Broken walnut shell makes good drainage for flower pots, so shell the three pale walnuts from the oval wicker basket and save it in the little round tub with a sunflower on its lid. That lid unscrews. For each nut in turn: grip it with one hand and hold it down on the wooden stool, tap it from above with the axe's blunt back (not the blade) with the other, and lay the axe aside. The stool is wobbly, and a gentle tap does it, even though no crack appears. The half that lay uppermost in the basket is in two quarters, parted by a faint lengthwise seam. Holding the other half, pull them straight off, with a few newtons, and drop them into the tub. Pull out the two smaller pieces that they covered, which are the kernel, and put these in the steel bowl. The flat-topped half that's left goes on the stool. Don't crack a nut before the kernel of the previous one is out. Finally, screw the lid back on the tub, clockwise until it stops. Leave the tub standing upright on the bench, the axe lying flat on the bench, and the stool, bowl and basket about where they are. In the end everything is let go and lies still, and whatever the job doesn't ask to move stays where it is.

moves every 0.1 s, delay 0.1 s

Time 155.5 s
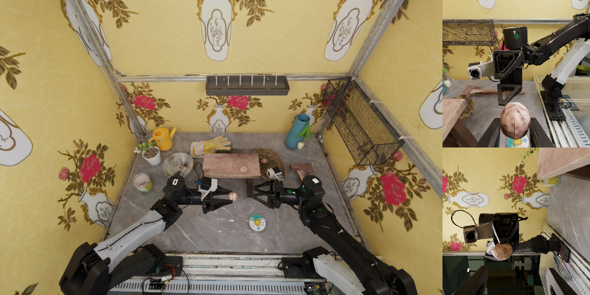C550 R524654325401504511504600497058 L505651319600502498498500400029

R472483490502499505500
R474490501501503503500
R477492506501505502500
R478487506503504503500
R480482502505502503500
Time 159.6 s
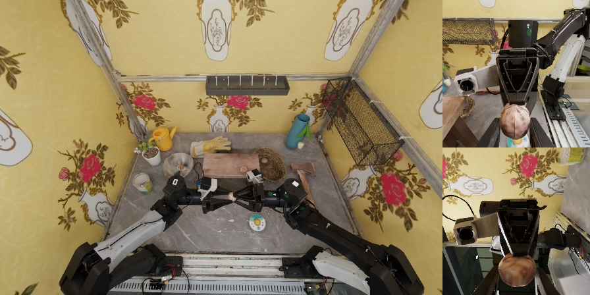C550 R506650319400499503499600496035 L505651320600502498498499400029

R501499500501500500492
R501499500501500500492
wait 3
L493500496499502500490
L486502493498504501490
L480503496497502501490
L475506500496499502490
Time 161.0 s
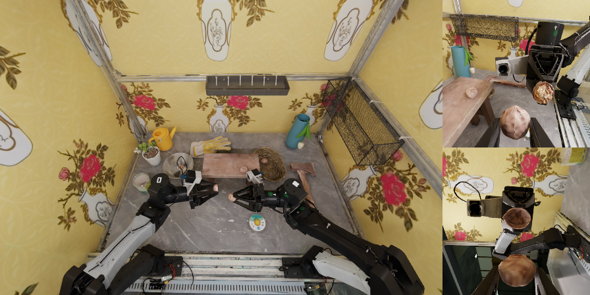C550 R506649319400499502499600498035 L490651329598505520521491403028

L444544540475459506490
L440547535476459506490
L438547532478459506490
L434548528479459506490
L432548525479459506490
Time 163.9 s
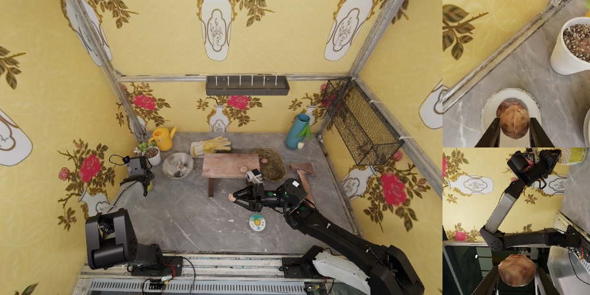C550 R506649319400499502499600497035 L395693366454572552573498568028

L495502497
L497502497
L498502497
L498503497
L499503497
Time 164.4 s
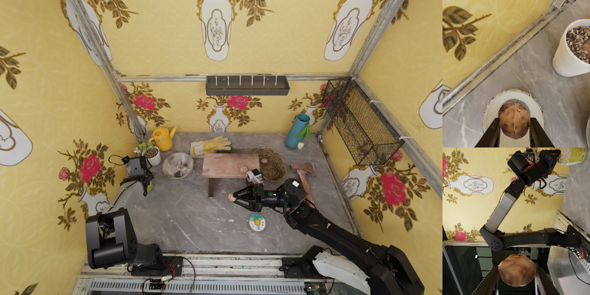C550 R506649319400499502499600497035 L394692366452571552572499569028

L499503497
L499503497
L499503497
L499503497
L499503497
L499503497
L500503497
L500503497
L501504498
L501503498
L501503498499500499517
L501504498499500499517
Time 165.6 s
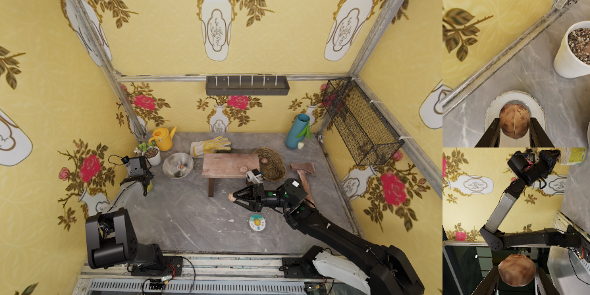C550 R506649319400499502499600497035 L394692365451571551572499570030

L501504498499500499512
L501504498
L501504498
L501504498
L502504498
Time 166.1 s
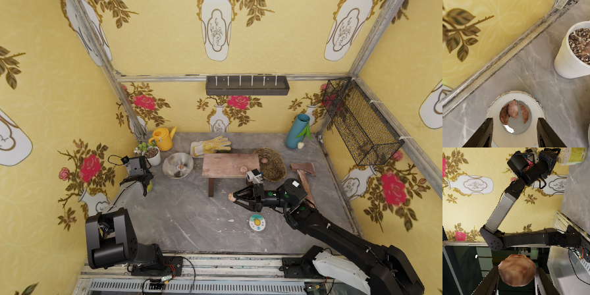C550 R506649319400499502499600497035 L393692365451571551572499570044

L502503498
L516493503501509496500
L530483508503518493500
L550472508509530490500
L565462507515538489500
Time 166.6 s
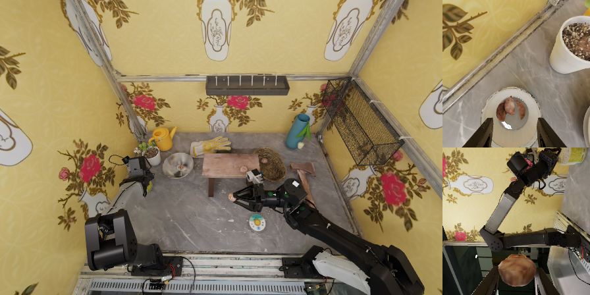C550 R506649319400499502499600497035 L396691366457572555576496565044

L576461501518543490500
L579467497519544491500
L579471492520543492500
L578471488521543492500
L578468483522543493500
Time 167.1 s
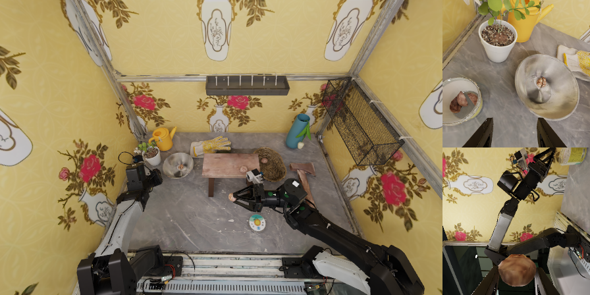C550 R506649319400499502499600497035 L420680362496560580595477522044

L577465481523543493500
L577465477523543493500
L576465474523543493500
L574463471522543493500
L572461468522543493500
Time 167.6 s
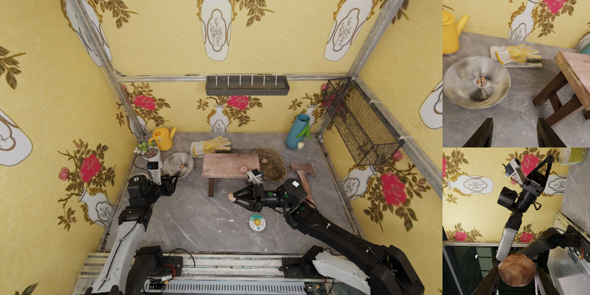C550 R506649319400499502499600497035 L442672354536541584592469476044

L569459466522543494495
L566460463522544494495
L562461460522544495500
L559464457523544496500
L555466453523543496500
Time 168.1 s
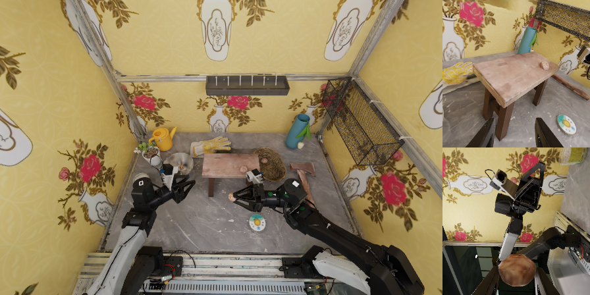C550 R506649319400499502499600497035 L467660342579517559562474426040

L552468451523543496500
L547471451523540496500
L543473451524538496500
L539476456521532496500
L536479462518527495500
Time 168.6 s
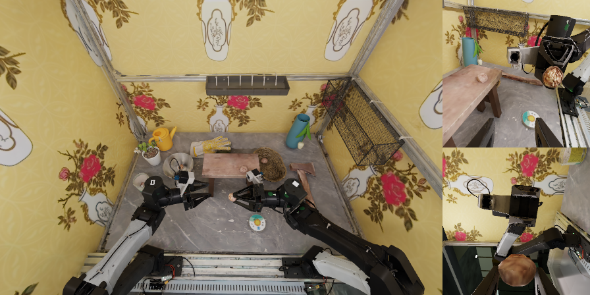C550 R506649319400499502499600497035 L486654327598506519519490402040

L533483478512515496500
L531485492508506497500
L526485498507501498500
L523484501506500498500
L520485498505501498500
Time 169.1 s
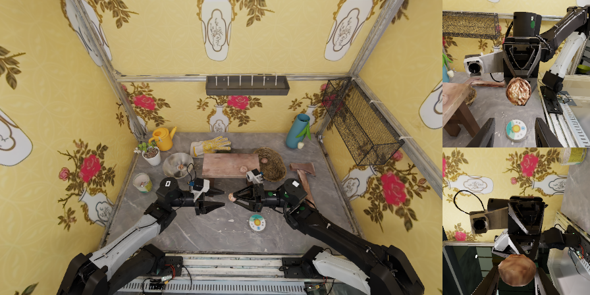C550 R506649319400499502499600497035 L499654320600504501501495400040

L519487495504504498500
L513487496504503498500
L508486497505502497500
L504484498505501497500
L503484497505502497500
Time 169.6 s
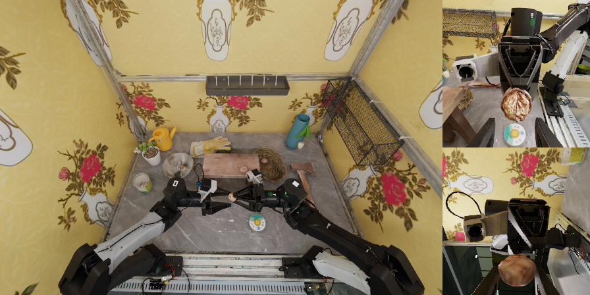C550 R506649319400499502499600497035 L504655319600505500500495400040

L503485497504502497500
L503485497504502497500
L503485497504502497500
L503485497504502497500
L503486496504503497500
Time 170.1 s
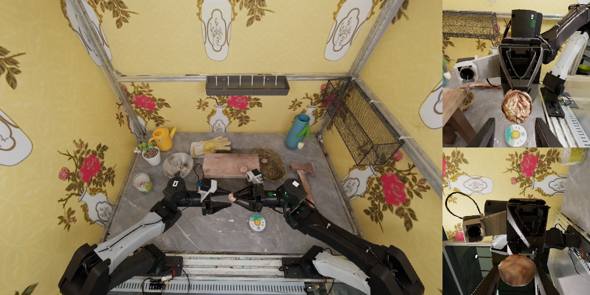C550 R506649319400499502499600497035 L504655320600504500500496400040

L503486496504503497500
L503486496504503498500
L502487496504502498500
L502487496503502498500
L502487496503502498500
L502487496503503498500
L502487496503503498500
L502487496503503498500
L503487496503502498500
L503487496503502498500
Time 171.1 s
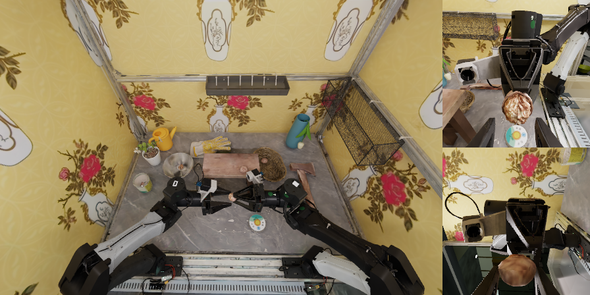C550 R506649319400499502499600497035 L504654320600504500501496400040

L502489497503502498500
L502491496502502499500
L501491496502502499500
L501491497502502499500
L501492497502502499500
L501492497502502499500
L502489496502501499500
L502486496501500499500
L502486496
L501487496
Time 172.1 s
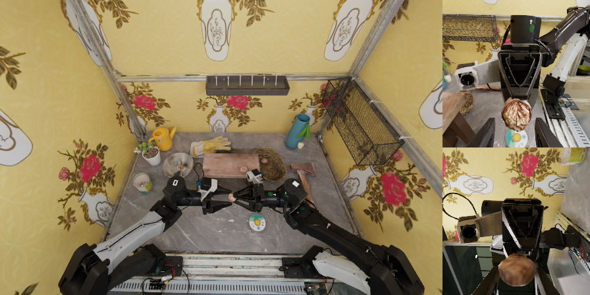C550 R506649319400499502499600497035 L505652320600503500500497400040

L500490497
L501492497
L501491497
L501491497
L501491497
L501491497
L501491497
L501491497
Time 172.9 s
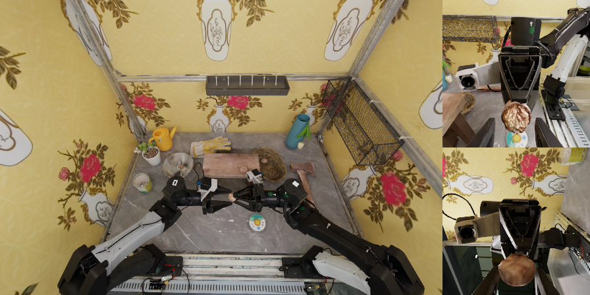C550 R506649319400499502499600497035 L505652320600503501501497400040

L500492497
L500495497
L500498498
hold
hold
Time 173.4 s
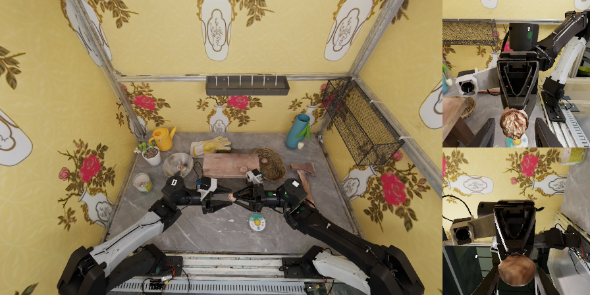C550 R506649319400499502499600497035 L505650319600502500500499400040

hold
L499505501
L499511502
L499511502
L499511501
L499509500
L499507500
L499507500
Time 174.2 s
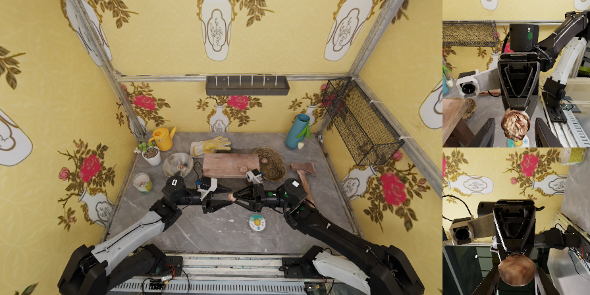C550 R506649319400499502499600497035 L505649319600501500500500400040

L499507500
L499507500
L499507500
L499507500
L499507500
L499506500
L500505499
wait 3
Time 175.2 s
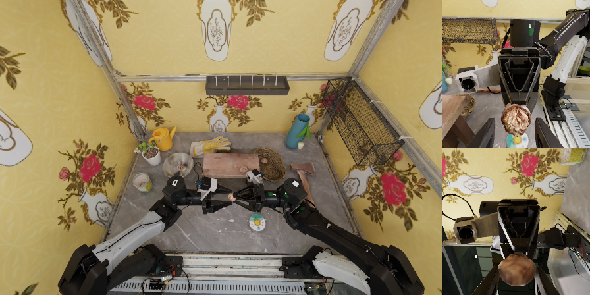C550 R506649319400499502499600497035 L505651320600502500500498400040

hold
L500500499501500500495
L500499499501500500495
L500499500501500500490
L500499500501500500490
L500499500501500500490
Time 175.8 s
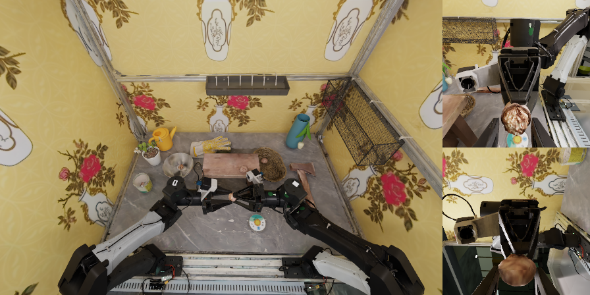C550 R506649319400499502499600497035 L505651319600502500500498400032

L500499499501500500490
L500499500501500500490
L500499500500499500490
L500499500500499500495
L500499500500499500495
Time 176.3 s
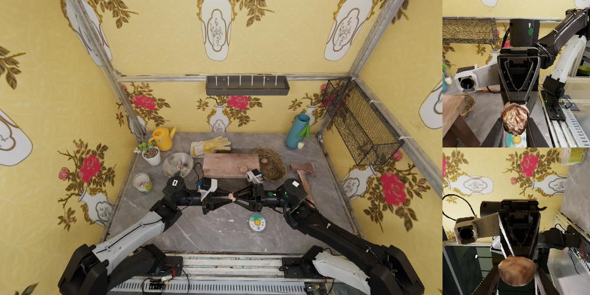C550 R506649319400499503499600497035 L505651319600502500500498400022

L500499501501499500495
L500499501501499500505
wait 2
R500500500500500500505 L493501497499501500500
L486502494498503501500
L480505499497500502500
L477508505495497504500
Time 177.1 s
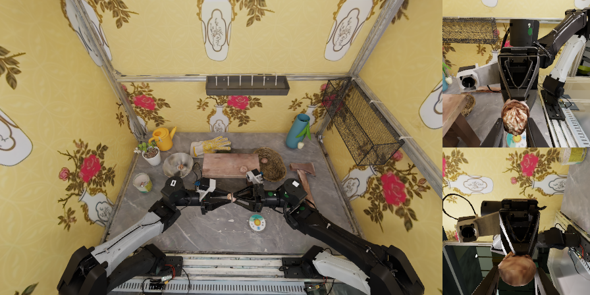C550 R506649319400499502499600497035 L503651319600502500501498400022

R499506511505503492500 L474516526489487507500
R497513522509506483500 L470523544484479511500
R491513538519508475500 L462526560481470514500
R486515549527508470500 L457523569481466515500
R485526552528505465500 L450520569482464517500
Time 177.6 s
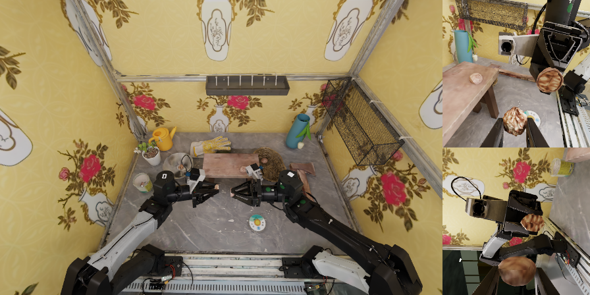C550 R505649323401509506509599505035 L492657331597512519520486403022

R487537549527503461500 L444522566482464518500
R489539546525500459500 L438522559481465519500
R491537544524498458500 L434523554480465520500
R491530544523497458500 L433524551478467521500
R493525545523497458500 L434524549477468521500
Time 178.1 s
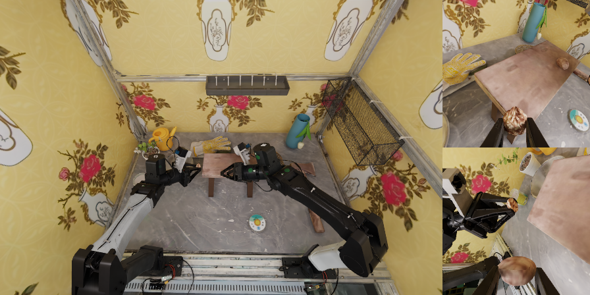C550 R497655347415548522552577537035 L469663360570542558570477432021

R494519546523496459500 L440531548474469520500
R495516546524495459500 L445537546472470519500
R497516542523493461500 L451547540470472518500
R498517537523492461500 L452554535470472518500
R495518532522492467500 L454561527471474519500
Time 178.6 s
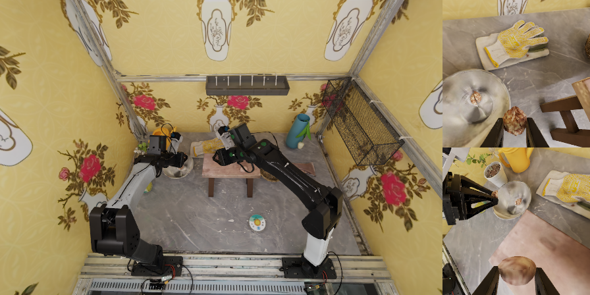C550 R490656368439570538574533558035 L450676382534574559593481469021

R491516529521492472500 L455564522473476519500
R490521518514494481500 L461562515478480517500
R489524511508496489500 L466559511482484515500
R496530501502498492500 L477547508490489509500
R499533498499499494500 L487536510496494504500
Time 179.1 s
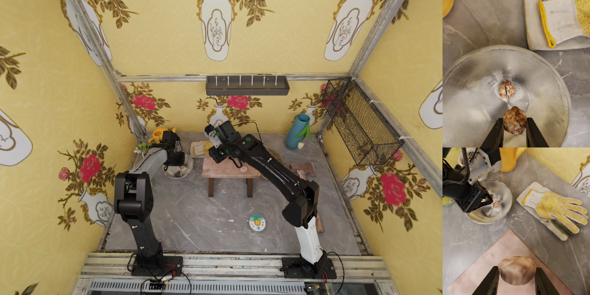C550 R486660376454575548574502568035 L439702392506593538600496495021

R500525497498499495500 L492526505498496502500
R498509498 L495526498497498501500
R497501499 L495523494496498501500
R498501499 L495518494496498501500
R497501499 L495511497497498501500
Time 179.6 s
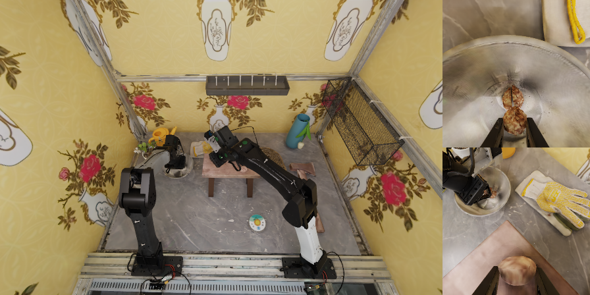C550 R486668376457578546573501568035 L437710392503594535600498497021

R497501499 L495508499
R498501499 L495508498498498501500
R498501499 L495508498498498501500
R497501499 L495508497497498501500
R497501499 L495509496497498501500
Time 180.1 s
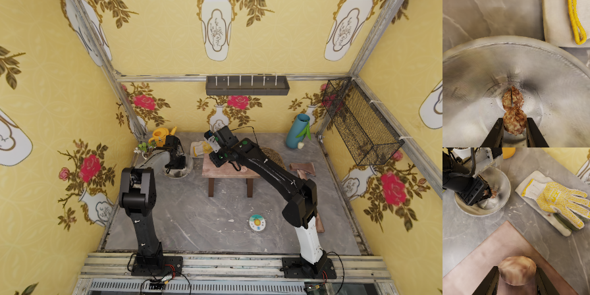C550 R486668376457578546573500568035 L437710393503593536600498497021

R497501499 L495509496497498501500
R498501499 L495509496497498501500
R498501499 L495509496497498501500
R498501499 L495509496497498501500
R498501499 L496509496497498501500
R498501499 L497507497497499501500
R498501499 L499504498
R498501499 L499501498
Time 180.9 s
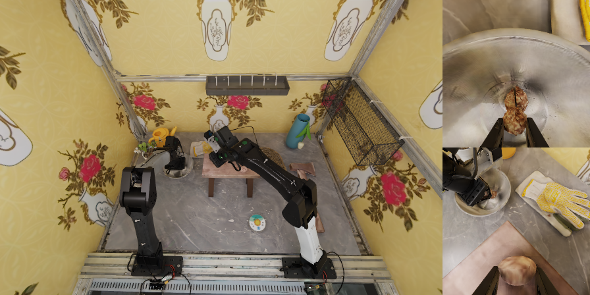C550 R486668376457578546573500568035 L436712392502594534600499499021

hold
hold
hold
hold
R500501501500500500519 L500500498499500500519
R500501501500500500519 L500499499499500500519
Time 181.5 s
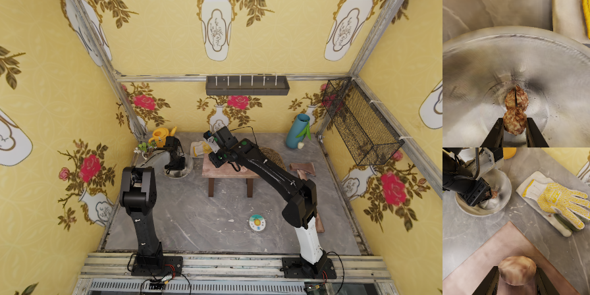C550 R485668375457578546573500569038 L436713392501594534600499499025

R500501500500500500512 L500499500500500500512
hold
hold
hold
hold
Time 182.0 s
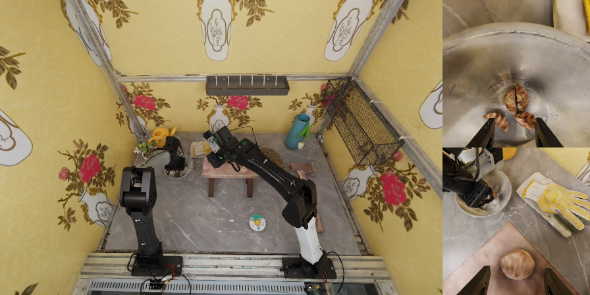C550 R485668376457578546573500569054 L436713392501594533600499499040

hold
R505495496497500498500 L500490493497500500500
R509488492495501496500 L499481485494500500500
R519481498495503497500 L499468485494500500500
R527482505495505499500 L500454491
R549494514493510498500 L501444497
R567498522491513499500 L501439498504500500500
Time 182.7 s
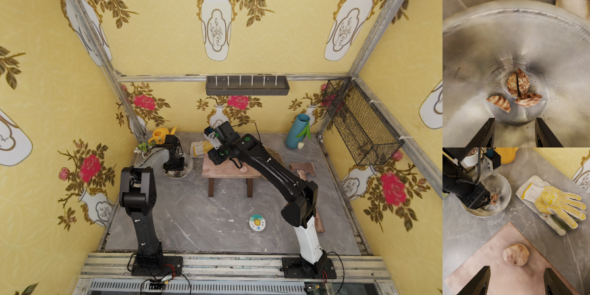C550 R488661375458578546574500567054 L436708388501597525600499499040

R580496528492515501500 L501445503506500500500
R583492527493515503500 L501452506508500500500
R579492525494513503500 L501466505506500500500
R574496526495512503500 L501476502505500500500
R572509525494512502500 L501481500504500500500
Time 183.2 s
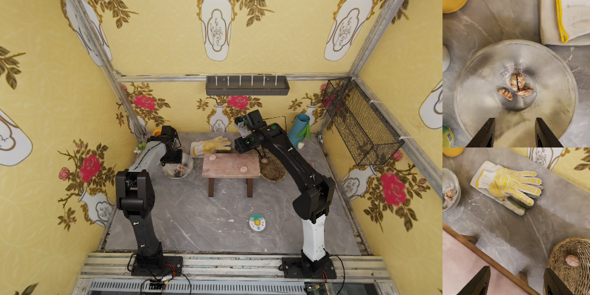C550 R520663390470582548587504548054 L436695390501595530600500499040

R571519525493513500500 L501482501504500499500
R568536521491515497500 L502482501504500499500
R563549519490516494500 L502481501504500499500
R549567509487515491500 L502481502504500499500
R539576502486514489500 L502481502504500499500
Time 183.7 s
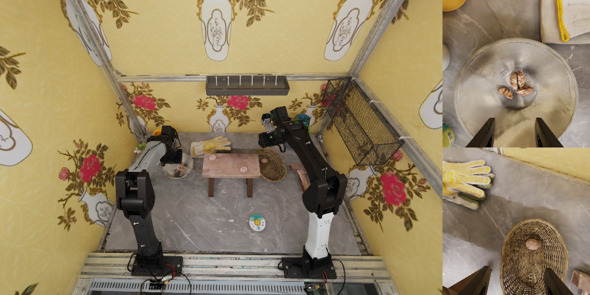C550 R550672399483587547596504528054 L436695390501596529600500499040

R523569497488510492500 L502481503505500499500
R513557498491507495500 L502481503505500499500
R507540501494505498500 L502481503505500499500
R504531501495503499500 L502481503505500499500
R503520500496503500500 L502481503505500499500
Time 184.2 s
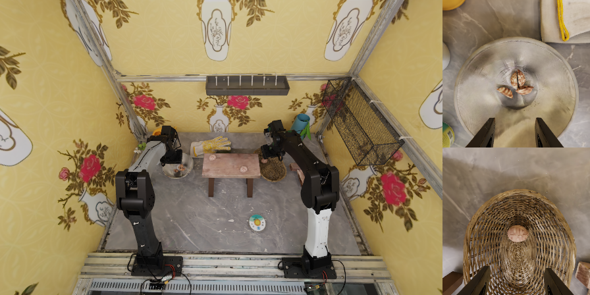C550 R556695398494593535598498521054 L436695390501596529600500499040

R504514499496502500500 L502481503505500499500
R504510498497502500500 L502483503505500500500
R504509498497502500500 L502487503504501500500
R504509498497502500500 L502494502
R504509497496502500500 L501499501
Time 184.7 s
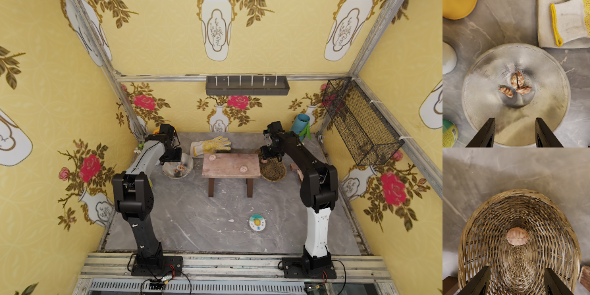C550 R556697398494593535598498521054 L436691390501594533600499499040

R504509497496502500500
R504509497496502500500 L501500501
R504509497496502500500
R504509497496502500500 L501500501
R503508497497502500500
R502505497497502500500
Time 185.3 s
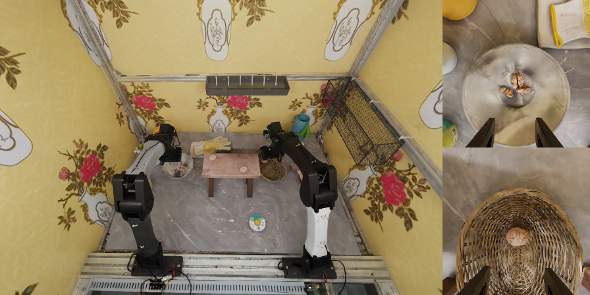C550 R556698398494594534598498520054 L436690390501594533600499499040

R501501497
R501500498
hold
hold
hold
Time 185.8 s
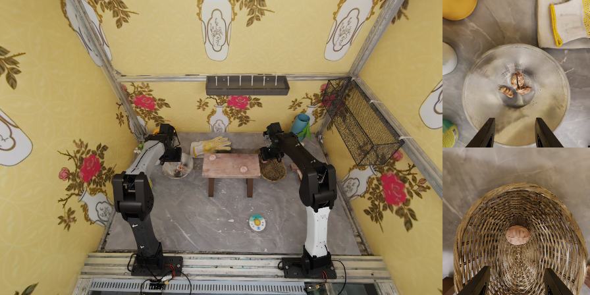C550 R557699397495595532598499520054 L436690390501594533600499499040

R501498500
R501498500
R500498500
hold
hold
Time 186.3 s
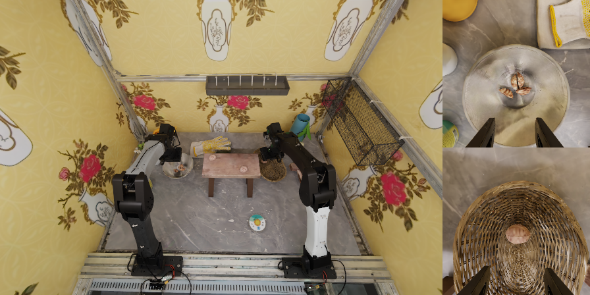C550 R557699397495595532598499519054 L436690390501594534600499499040

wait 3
R500511509502500501500
R499523518504500502500
R499533519503500502500
R499539516
R500535510500500500500
R499529508
R500523506500500500500
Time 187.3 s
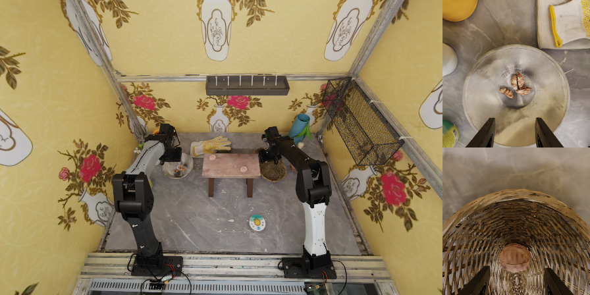C550 R556710402495594533598499518054 L436690390501594534600499499040

R500522503499500500500
R500518501
R500512500
R500507500500500501495
R500505500500500501495
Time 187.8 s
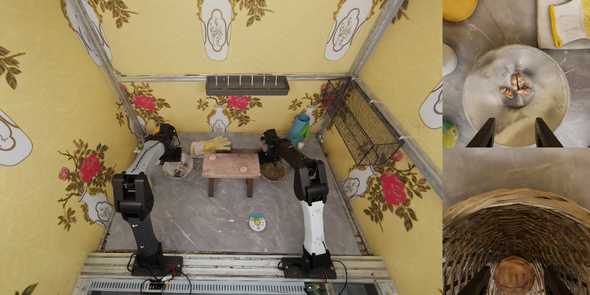C550 R556716403495595532598499518053 L436690390501594534600499499040

R500505500500500501492
R501505499500500501492
R501505499500500501492
R501505499500500501492
R501506499499500500492
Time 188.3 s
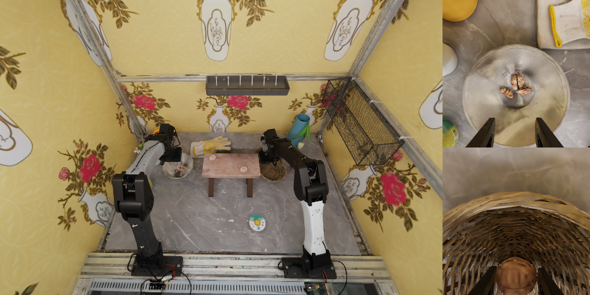C550 R556715403495595532598499518039 L436690390501594534600499499040

R501506499499500500492
R501506498499500500495
R501506498499500500495
R502494491496500499506
R502482484492499498500
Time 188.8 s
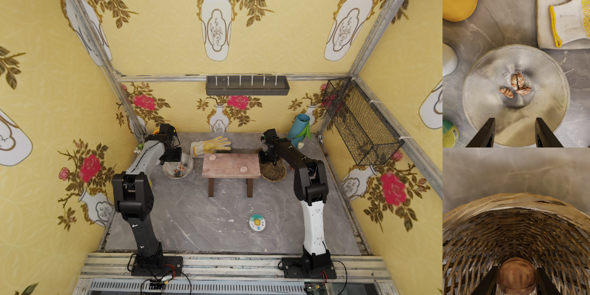C550 R556715404495595532598499518037 L436690390501594534600499499040

R502459479493499498500
R501438479497499499500
R498424471501498500500
R497410464505497501500
R492406455508497502500
